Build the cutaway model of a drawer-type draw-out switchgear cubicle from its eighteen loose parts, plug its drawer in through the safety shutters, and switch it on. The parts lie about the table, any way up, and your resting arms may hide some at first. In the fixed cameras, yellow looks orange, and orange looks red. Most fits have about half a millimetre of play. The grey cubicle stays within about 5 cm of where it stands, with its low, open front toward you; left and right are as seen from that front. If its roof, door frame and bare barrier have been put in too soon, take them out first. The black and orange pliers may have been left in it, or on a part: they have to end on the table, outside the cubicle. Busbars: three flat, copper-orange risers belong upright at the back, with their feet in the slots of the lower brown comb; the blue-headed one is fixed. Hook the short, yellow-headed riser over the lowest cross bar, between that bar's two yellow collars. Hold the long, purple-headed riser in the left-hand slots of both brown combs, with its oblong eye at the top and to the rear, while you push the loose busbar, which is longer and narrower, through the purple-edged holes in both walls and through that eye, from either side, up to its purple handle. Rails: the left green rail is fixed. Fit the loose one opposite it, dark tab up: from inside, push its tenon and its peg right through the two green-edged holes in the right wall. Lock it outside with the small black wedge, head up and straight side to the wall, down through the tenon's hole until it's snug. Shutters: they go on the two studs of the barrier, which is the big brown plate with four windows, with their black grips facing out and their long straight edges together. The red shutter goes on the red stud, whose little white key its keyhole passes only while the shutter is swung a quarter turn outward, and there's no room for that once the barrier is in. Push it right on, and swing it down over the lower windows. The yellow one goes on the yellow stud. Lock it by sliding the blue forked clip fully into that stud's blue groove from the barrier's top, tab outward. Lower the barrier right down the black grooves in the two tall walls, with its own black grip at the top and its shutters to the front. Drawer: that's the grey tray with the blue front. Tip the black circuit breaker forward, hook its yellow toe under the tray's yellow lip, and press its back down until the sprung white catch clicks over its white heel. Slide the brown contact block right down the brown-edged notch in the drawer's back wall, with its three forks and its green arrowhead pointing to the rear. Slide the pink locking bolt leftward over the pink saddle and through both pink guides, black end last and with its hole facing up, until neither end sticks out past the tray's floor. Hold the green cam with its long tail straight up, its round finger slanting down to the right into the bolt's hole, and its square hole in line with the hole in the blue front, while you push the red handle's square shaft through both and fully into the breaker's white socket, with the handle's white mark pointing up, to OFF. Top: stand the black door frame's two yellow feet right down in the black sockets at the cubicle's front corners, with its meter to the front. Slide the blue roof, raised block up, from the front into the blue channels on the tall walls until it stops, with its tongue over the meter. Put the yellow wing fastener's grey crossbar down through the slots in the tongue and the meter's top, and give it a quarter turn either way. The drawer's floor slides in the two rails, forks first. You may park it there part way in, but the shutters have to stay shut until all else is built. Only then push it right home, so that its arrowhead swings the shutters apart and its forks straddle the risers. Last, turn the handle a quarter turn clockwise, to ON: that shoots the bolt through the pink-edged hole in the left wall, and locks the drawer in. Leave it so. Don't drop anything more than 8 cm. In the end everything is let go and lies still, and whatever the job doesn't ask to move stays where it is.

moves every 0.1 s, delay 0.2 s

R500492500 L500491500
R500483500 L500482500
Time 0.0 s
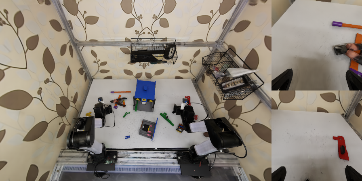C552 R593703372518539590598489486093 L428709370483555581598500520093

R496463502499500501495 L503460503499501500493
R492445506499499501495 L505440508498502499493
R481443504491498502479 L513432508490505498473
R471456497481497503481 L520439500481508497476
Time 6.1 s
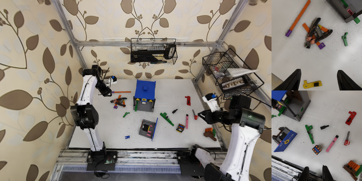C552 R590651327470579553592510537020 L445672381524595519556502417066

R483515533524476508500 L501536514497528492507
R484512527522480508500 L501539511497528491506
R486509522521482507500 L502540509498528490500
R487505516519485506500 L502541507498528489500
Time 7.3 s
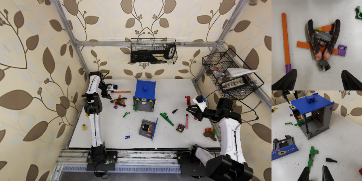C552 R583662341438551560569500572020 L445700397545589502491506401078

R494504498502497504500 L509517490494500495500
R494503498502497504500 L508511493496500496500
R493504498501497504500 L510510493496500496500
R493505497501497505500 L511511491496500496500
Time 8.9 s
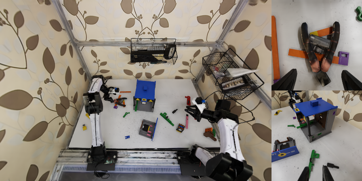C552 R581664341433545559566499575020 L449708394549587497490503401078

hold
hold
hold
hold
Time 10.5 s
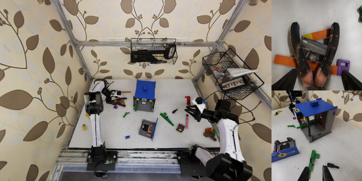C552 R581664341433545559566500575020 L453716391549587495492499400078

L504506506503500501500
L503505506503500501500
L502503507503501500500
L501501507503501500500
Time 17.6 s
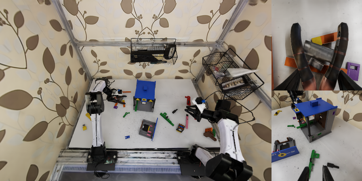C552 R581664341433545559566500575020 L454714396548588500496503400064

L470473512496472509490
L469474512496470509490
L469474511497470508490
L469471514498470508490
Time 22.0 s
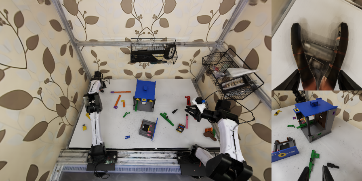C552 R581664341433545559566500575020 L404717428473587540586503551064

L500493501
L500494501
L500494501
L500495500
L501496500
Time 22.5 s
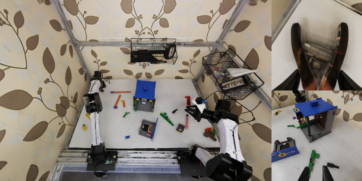C552 R581664341433545559566500575020 L404716429472587541586503551064

L501497499
L501497499
L501498499
L501498499
L501498499
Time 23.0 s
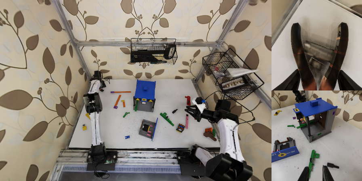C552 R581664341433545559566500575020 L404716429472587542586503551064

L500498499
L500498499
L500497500
L501497500
L501497500
L500497501
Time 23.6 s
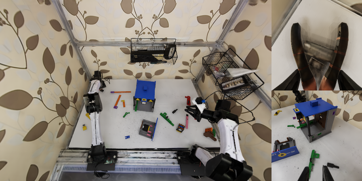C552 R581664341433545559566500575020 L404716429472587541586504551064

L500497501
L500500501501500499490
L501503501
L501504501
L502507501
L501510501502500499490
L501511501
L501512502
L502511503
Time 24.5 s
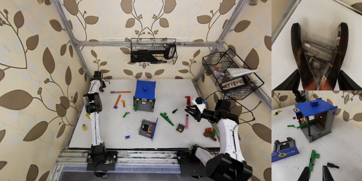C552 R581664341433545559566500575020 L404717428472587541586504551064

L501510503
L502513501
L501514501
L502513501
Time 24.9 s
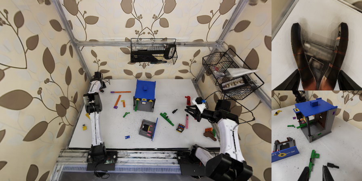C552 R581664341433545559566500575020 L404718429472586542586503551064

L501512501
L502510501
L502510501
L502510500
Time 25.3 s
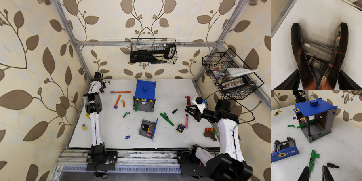C552 R581664341433545559566500575020 L404719429472586542586503551064

L501511500
L501509500
L501507500
L501505500
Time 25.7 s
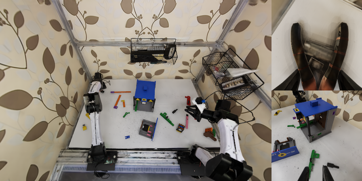C552 R581664341433545559566500575020 L404721429473586543586502550064

L501505499
L500505499
L500504499
L500504499
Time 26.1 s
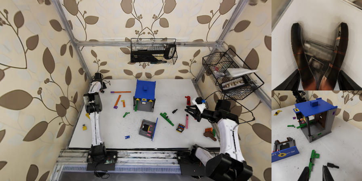C552 R581664341433545559566500575020 L404721429473586543586502550064

L501503499
L500504499
L500503499
L500503499
L500503499
L500503499
L500503499
L500503499
L500503499
L500503499
L501503499
L500503499
L500503499
L500497500501500500522
L500491502502500500522
L500491502502500500520
L500492500
L502490499
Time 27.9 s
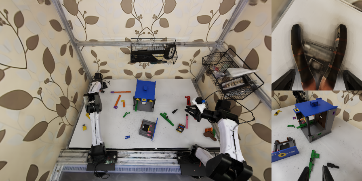C552 R581664341433545559566500575020 L404721430473586544586501551084

L504488498
L505483493
L504477488500499501500
L506471485
L507466485501500500500
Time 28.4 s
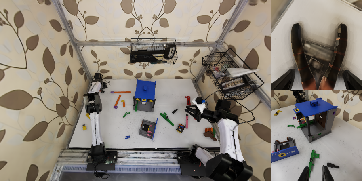C552 R581664341433545559566500575020 L405721428473586543586501551085

L506471489
L504480493
L503488494
L503494494
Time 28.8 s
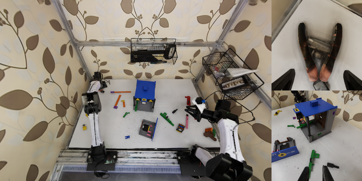C552 R581664341433545559566500575020 L406713426473585545586500551085

L503494494
L503494493
L503494494
L502493496
L501493499
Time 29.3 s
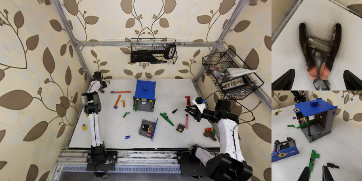C552 R581664341433545559566500575020 L406713425473586544586501551085

L500497499
hold
hold
hold
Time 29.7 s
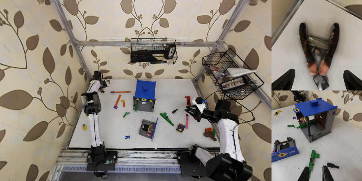C552 R581664341433545559566500575020 L407712425473586544586501551085

R498496497 L500493493499504499500
R496493494499500500500 L501484486498509498500
R492486487498500499500 L505474478498515496500
R488480482497500499500 L510466475499520495500
R488479483497500499500 L507470478500518495500
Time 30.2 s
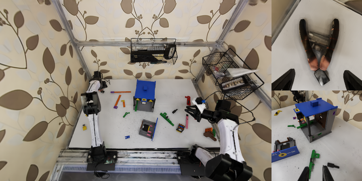C552 R581663340433546559566500575020 L408709421477587544589501546085

R483474471494500499500 L510472474500521494500
R478470460491501499500 L516474468500525493500
R477471453491502499506 L519479464499526493500
R478476452490502499506 L519477467501524494500
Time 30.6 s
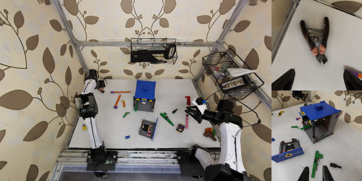C552 R576655333434548558566499576020 L410697413488587547595497530085

R481485454488503500500 L518477472503523494500
R488493469488503501500 L515488482502517495500
R497503482486505499500 L516489479502518495500
R503510493483506496500 L517488475503519494500
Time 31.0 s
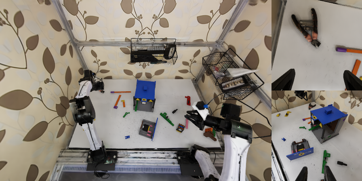C552 R570646320435550557565498576025 L413689404500587549599493514085

R505511497483506494500 L518487470503519494500
R509514508483508492505 L519480469505520494500
R513518518483511491505 L521478469507521494500
R515518523485511490500 L522482469506521493500
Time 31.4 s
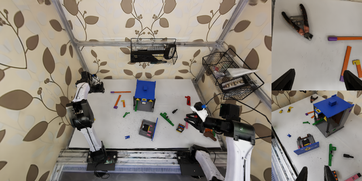C552 R569649318439561550568507573028 L418683394511585551599489497085

R516517531488513489500 L524485467507521493500
R516515535491514488500 L525485467508521493500
R514513534493514488500 L525487467508520493500
R512509539496516487506 L525484468509520493500
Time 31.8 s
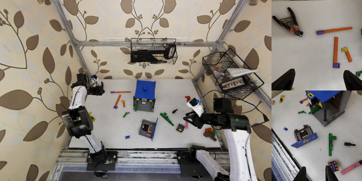C552 R572656324449575542574513566030 L423677384523582553597486479085

R510506544497517487506 L526484467510520493500
R508503545499517487500 L526487468510519493500
R504499549502519488500 L526488469511519493500
R500496552504520489500 L526488470511519493500
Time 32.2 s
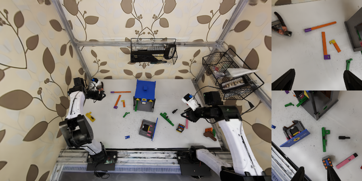C552 R573661332461584539580510559035 L428672374533577555593486465085

R496491554507520490500 L526489470512518492500
R500489543507517493500 L520492479509514493500
R496490542508517494507 L520492479509514493500
R491490541509517494507 L521491478510514493500
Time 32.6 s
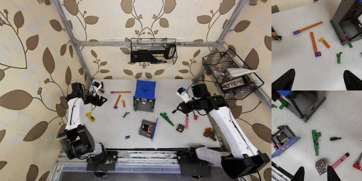C552 R570663347478588541589501546035 L435668363544569557586487450085

R482489547511518494500 L524492472512515492500
R488490539510515496500 L520492479510513493500
R487489538511516497500 L520491480511513493500
R483487539513517497500 L520492479512513493500
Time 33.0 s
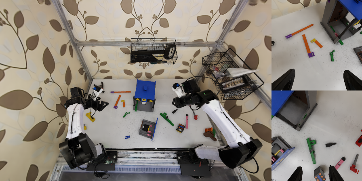C552 R565664356488588546593494537042 L440666355551563558580491440085

R473485543515517497500 L523494472512514492500
R480488535513514498500 L519492480510511493500
R481488533514516500506 L518491483511511493500
R478486532515517501506 L518493483511511492500
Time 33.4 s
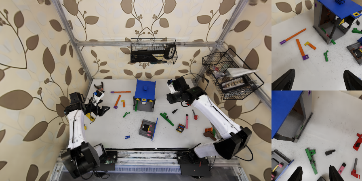C552 R558664363495586551595488528042 L444665349557557559574496433085

R467485535517517501500 L519495479511511492500
R474487529515514501500 L515494485509509492500
R475489526515514502500 L510494493506507493500
R473487524517515503500 L506495499503505493500
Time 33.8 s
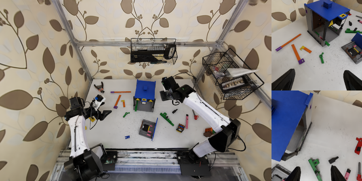C552 R548664371503580559598485516047 L449664342563550560568502427085

R462485525519515504500 L505497500501504493500
R470487521516513504500 L504498500501503494500
R471488518517513505500 L503498501500503494500
R471486516518515506500 L503499501500502494500
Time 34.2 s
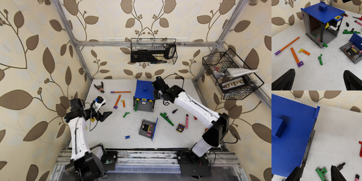C552 R537664374507574567599485507047 L450663341565548560566503425085

R460485515520515507500 L502499501500501496500
R468487513517512506500 L502498500
R473490512516512507500 L501498500
R478490512516512507500
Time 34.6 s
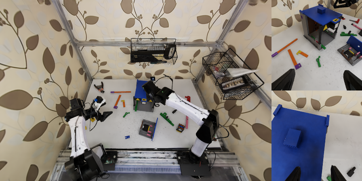C552 R526664376509567574599489498047 L451663342568545558565500424085

R475489512517512507500
R473491509516510507500
R481491508513509506500
R491491512511507505500
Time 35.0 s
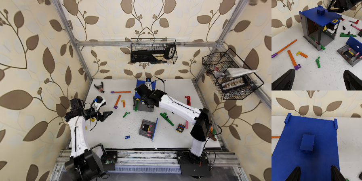C552 R519665377512560579599493490047 L451663342568544558565500424085

R497490515509506504500
R499492516508505503500
R501496517506505501500
R502499517506505500500
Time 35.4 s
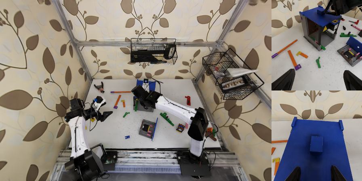C552 R516665378511557582599498488047 L451663342568544559565500424085

R503499518505504500500
R503498517505504500500
R502497514505503500500
R501498511504503499500
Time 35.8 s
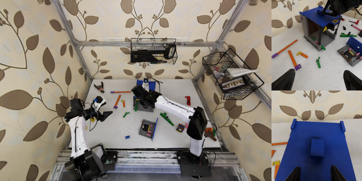C552 R516666381512556582599499487047 L451663342568544559565500424085

R500497509504503499500
R500498508504503499500
R500497508504503499500
R501496508504503499500
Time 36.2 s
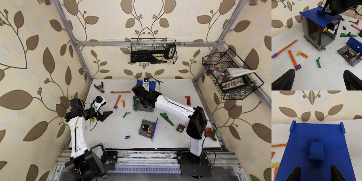C552 R516666381512556582599499486047 L451663342568544559565500424085

R501495507504502499500
R502494505503502500500
R502495503
R501497502
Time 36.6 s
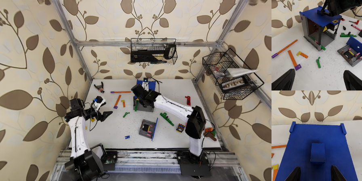C552 R516666383513554583599498485047 L451663342568544559565500424085

hold
hold
hold
hold
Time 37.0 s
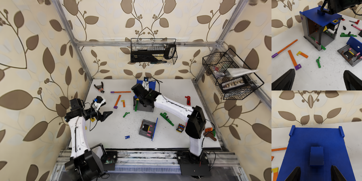C552 R517665384514553584599499484047 L451663342568544559565500424085

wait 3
R502505506
R503509513
R504512518
R501513518
R498511514500498500500
R495509510
R495506508500497501500
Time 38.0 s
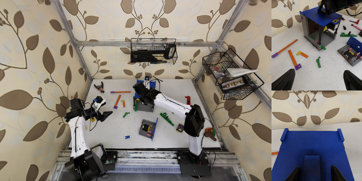C552 R519669390517552583598498481047 L451663342568544559565500424085

R495506507499497501500
R496507507499498501500
R496507507
R495505506499497502500
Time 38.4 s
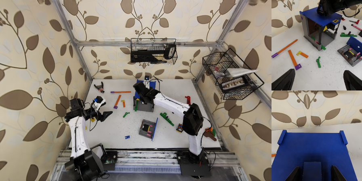C552 R519670392517552584598497481047 L451663342568544559565500424085

R495502505499497502500
R495500503500497502500
R495500502500497502500
R495501500499497502460
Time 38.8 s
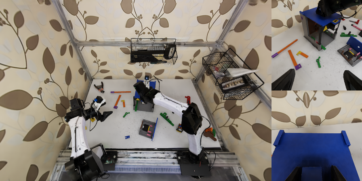C552 R520671394517552584598497481047 L451663342568544559565500424085

R495502500499498501460
R497503499499498501472
R499502499499499500474
R499502499499499500474
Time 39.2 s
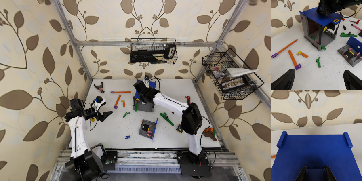C552 R519671394515552584598499483026 L451663342568544559565500424085

R499502499499499500474
R499503499
R499502499
R499502499
R499502499
R499502499
R499502499
R499502499
R499502499
R500502499
R500502499
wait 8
R501498500501500500490
R502494501502501501490
R503490501503502501490
R503490501503502501490
R503490501503502501490
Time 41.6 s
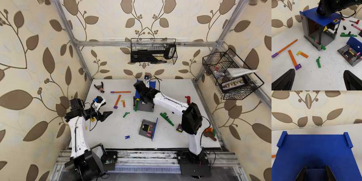C552 R519671394515552584599498483026 L451663342568544559565500424085

R502491501502502501490
R502491501502502501490
R502491501502502501490
R502491501502502501490
R502491501502502501490
R502491501502501501490
R502491501
R502491501
R502491501
R502492501
R502492501502502501490
R502492501502502501490
R502492501503501501490
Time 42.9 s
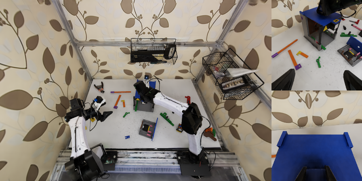C552 R519671394515552584599498483026 L451663342568544559565500424085

R502493501503502501490
R502493501503502501490
R501496501502501501490
R499499501
R499500501501500501490
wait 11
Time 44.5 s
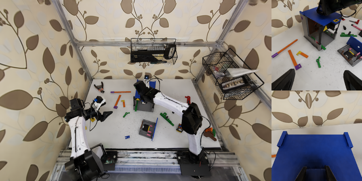C552 R519671394515552584599499483026 L451663342568544559565500424085

R498500499
R498499497
R498499495
R497499492500501501490
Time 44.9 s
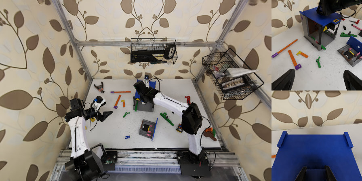C552 R519671394515552584599499483026 L451663342568544559565500424085

R498500491
R498500488
R498500487
R498500485
R497500484
